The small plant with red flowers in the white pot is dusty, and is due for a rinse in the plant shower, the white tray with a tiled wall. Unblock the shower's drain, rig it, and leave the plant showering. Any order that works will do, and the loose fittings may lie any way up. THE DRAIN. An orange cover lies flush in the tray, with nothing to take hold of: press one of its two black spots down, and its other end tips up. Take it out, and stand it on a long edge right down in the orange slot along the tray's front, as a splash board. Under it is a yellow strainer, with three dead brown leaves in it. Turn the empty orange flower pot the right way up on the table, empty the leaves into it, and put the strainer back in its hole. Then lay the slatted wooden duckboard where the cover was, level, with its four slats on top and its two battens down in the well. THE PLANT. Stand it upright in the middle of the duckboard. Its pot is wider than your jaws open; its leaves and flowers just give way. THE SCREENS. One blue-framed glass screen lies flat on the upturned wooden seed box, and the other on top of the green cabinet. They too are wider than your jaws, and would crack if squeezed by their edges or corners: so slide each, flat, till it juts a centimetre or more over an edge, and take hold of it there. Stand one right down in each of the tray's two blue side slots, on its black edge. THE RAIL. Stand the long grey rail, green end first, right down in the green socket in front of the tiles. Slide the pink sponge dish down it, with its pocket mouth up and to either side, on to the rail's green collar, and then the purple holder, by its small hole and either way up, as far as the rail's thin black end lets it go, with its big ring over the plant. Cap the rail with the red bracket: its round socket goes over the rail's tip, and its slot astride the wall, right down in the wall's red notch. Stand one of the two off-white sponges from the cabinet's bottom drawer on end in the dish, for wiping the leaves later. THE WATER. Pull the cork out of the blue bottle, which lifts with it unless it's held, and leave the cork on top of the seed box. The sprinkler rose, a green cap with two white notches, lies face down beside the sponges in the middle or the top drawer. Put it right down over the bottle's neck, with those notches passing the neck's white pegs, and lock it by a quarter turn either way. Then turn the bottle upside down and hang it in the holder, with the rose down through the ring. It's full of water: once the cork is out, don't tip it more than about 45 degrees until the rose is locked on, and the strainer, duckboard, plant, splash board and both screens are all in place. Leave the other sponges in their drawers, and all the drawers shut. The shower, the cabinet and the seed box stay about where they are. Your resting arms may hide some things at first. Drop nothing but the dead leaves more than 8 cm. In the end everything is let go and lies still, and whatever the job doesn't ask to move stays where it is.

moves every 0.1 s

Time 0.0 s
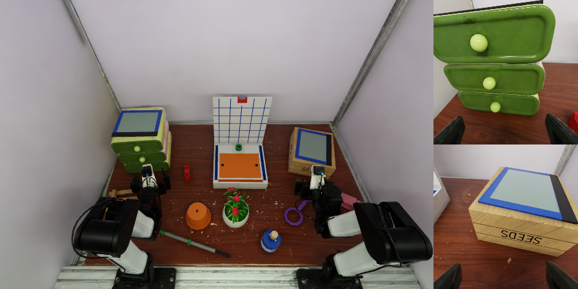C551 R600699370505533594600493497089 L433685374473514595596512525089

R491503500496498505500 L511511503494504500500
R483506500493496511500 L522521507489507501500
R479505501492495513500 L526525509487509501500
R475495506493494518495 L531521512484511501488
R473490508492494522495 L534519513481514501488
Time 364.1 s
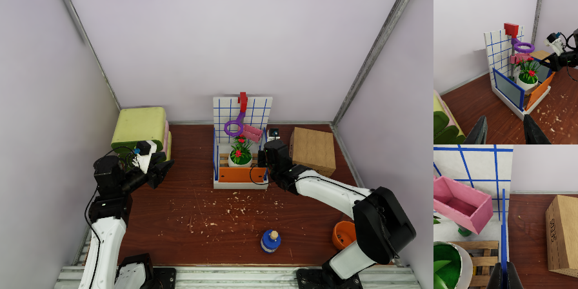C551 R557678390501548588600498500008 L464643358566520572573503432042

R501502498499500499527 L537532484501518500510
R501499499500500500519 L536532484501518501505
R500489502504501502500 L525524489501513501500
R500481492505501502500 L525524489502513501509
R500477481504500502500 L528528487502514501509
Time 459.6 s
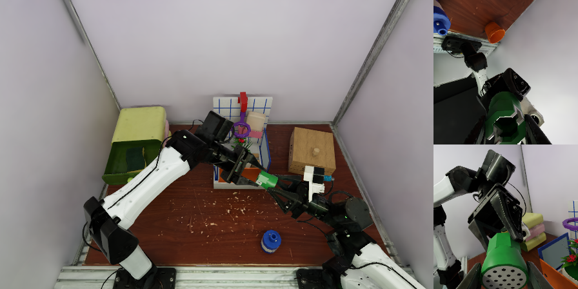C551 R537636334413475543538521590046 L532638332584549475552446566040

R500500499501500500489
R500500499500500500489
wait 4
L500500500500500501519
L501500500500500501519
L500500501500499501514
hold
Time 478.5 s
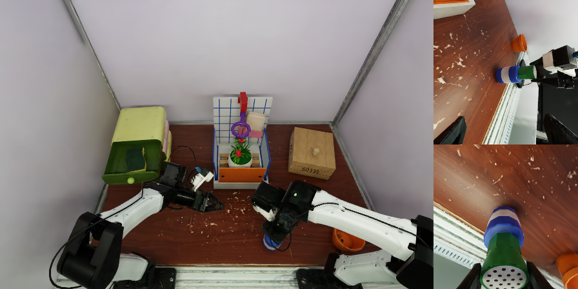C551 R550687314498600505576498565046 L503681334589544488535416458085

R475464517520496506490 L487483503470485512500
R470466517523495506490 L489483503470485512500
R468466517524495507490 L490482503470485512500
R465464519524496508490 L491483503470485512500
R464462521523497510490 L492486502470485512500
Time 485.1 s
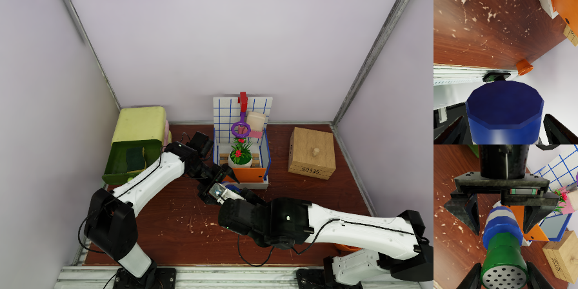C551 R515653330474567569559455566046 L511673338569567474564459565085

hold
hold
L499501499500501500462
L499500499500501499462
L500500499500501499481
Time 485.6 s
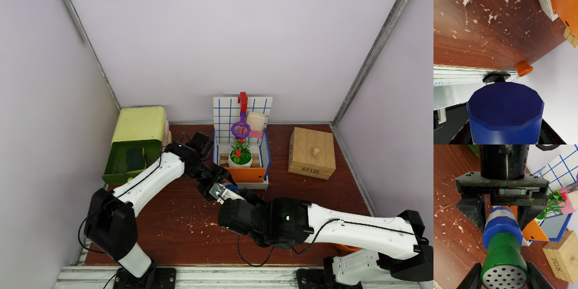C551 R515653330474567569559454566046 L511673338569568474564460565060

L500500499500501499489
L500499499500501499489
L500499499500501499489
hold
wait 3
R500500500500500500523
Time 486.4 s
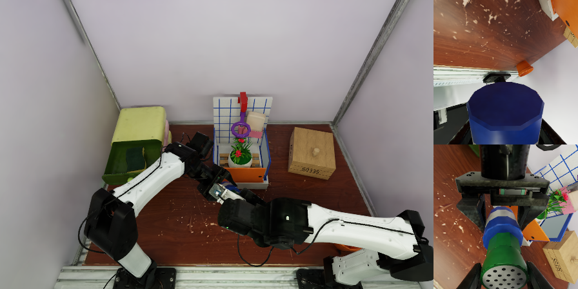C551 R515653330474567569559455567049 L511673338569568474564459565060

R500500500500500500523
R501500500500500500516
R502501499 L501497501
R502501499 L502496501
R502501499 L502496501
R509493489499501498500 L502496501
R515484478498501497500 L501496501
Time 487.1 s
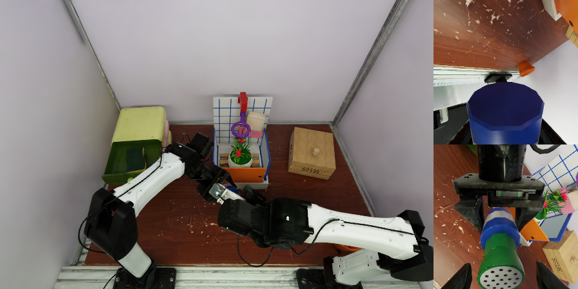C551 R515653329474567570560455566068 L510674337568568473565460565060

R515483478498502497500 L502496501
R516475480497501501500 L502497501
R518474484497501503500 L501497501
R521477502494497509500 L501487506508500500490
R522480519492493515500 L501477510516501500490
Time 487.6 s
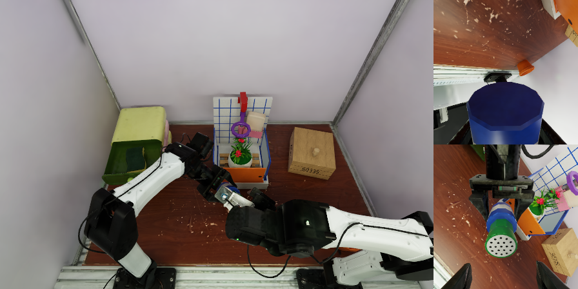C551 R520644324470568567560459569068 L511673338569567474565459564060

R518487521492492514500 L501477511517501500490
R515490520495490516500 L499478508520502501490
R507495515496487517500 L498479505522502501490
R509498517496487517500 L498477506524502501490
R514488520499490521500 L499473508527502500490
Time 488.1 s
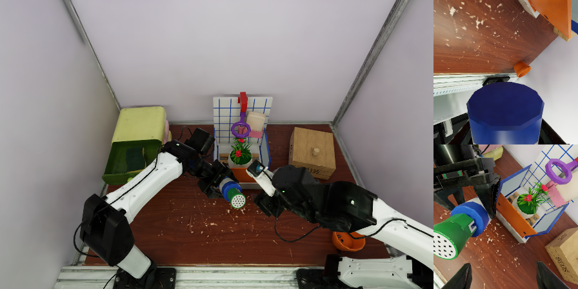C551 R535643336458565563566475570068 L512667340569571483566449554060

R512482518503489524500 L499473510529502500490
R508483514504489522500 L499474512528501500490
R509482514507489522500 L499473513529501500490
R510481515509490522500 L499473514529501499490
R511482515509490521500 L500473514529501499490
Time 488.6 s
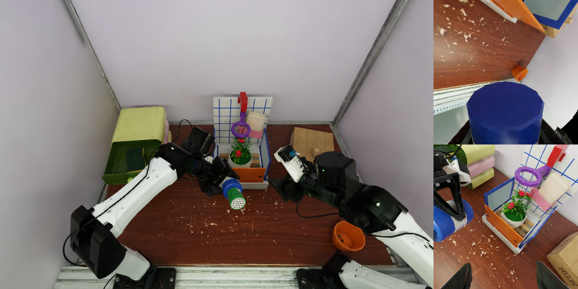C551 R548641346446551567573487567068 L512660341569573497568437538060

R513480514511491519500 L500472515529501499490
R513480514513491518500 L500472515529501499490
R516482514513492517500 L500472516529501499490
R506483507511491513500 L499476514524500499490
R507484506511491512500 L499475514525500498490
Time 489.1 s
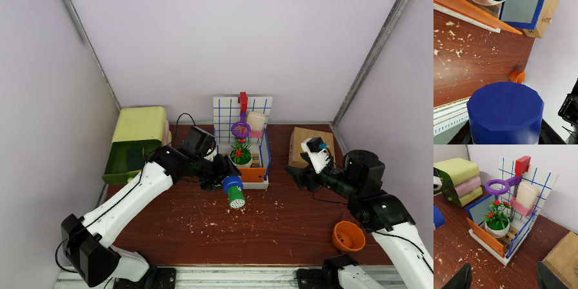C551 R561640354442534574577494563068 L513654343569571509569431521060

R512487507512492511500 L500473515526500498490
R524491510512495511500 L500471515528500498490
R527496509510497510500 L500470515529500498490
R524498506508497509500 L500471515529499498490
R523502505507499508500 L499472516529499498490
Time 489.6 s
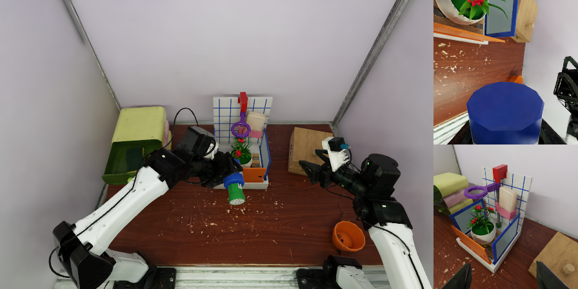C551 R577642359446523581583498556068 L514647345571567521568427503060

R515501503505498507500 L499476515525499498490
R507500501504496505500 L499471517529499497490
R502497500504494503500 L500466518533500497490
R498496499503493502500 L501461519537500496490
R496498498502494502500 L501456520540500495490
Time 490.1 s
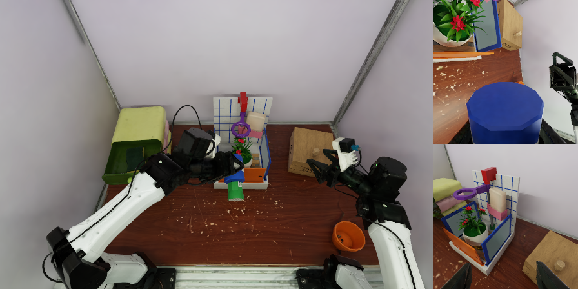C551 R583643361447519583584500554068 L515642347573560532567428482060

R493498497502494502500 L501454521541500495490
R493497497502494501500 L501453522542500495490
R494498497502495501500 L501451523542499495490
R494498497502495501500 L499451523543499494490
R496499498501496501500 L499449521543499494490
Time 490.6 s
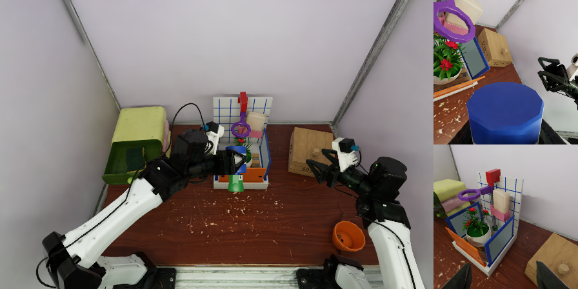C551 R582643360444517581582499557068 L518634351577545545563438453060

R497499499 L498447520543499493490
L498445520544498492490
L497444519544498492490
L495444519544498491490
L493443519544498491490
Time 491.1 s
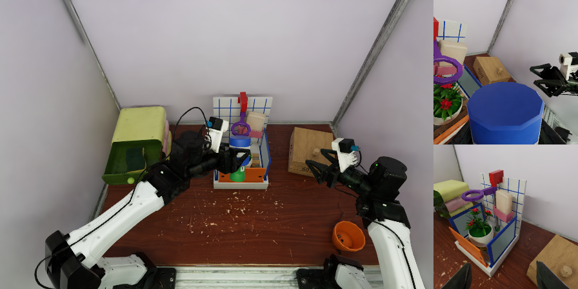C551 R581643360442517580581500559068 L520626355582524552557458429060

L494444518544499491490
L495447516543499491490
L497451516543500492490
L497457516542500492490
L496459515542499492490
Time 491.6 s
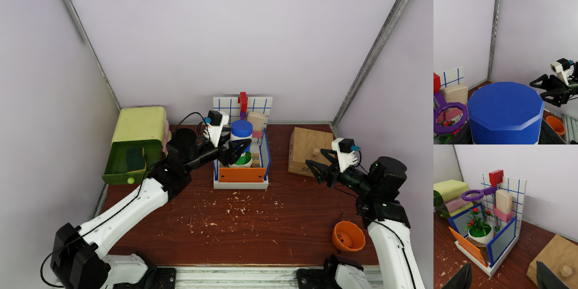C551 R581643360442517580581500559068 L521618359586503551551482416060

L495460514542499492490
L496463517541499493490
L496466521541499493490
L497466529532498493490
L497459535525497493490
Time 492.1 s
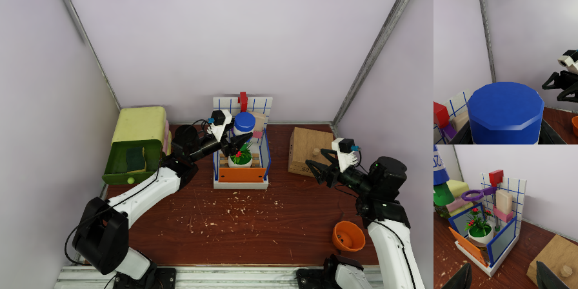C551 R581643360442517580581500559068 L525619370590487543544509411060

L495450530520496491490
L493450526518494491490
L493460523516494491490
L494471524513494492490
L493478524511493493490
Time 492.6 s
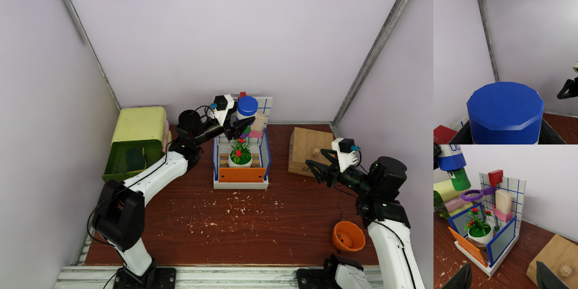C551 R581643360442517580581500558068 L527613380590481540543516411060

L491482518510493493490
L489480511511493493490
L488476506511493492490
L488476505511493492490
L488479506510493493490
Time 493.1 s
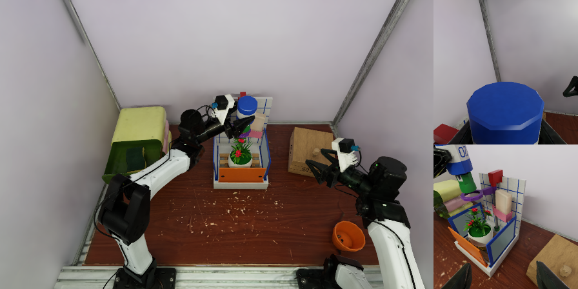C551 R581643360443517580581500558068 L528615383590480539543517411060

L489484507509493494490
L489488508507493494490
L489488508507493494490
L489487507507493494490
L489485506507492494490
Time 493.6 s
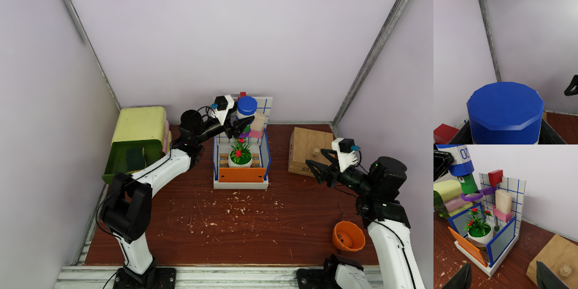C551 R581643360443517580581500558068 L528616384590479539543518411060

L489485506507492494490
L489485506507493494490
L490486505506493495490
L491489505505494496490
L494492503503495497490
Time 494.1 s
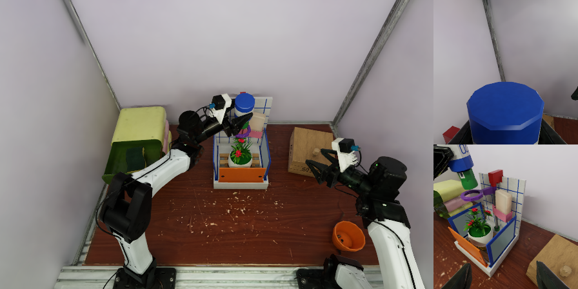C551 R581643360443517580581500558068 L526614385587474542547520414060

L497494501502497498490
L499496500
L500497499
L501498498
L501499498
L501499498
L501499498
L501499498
L501499498
L501499498
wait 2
L500502498
L501505497
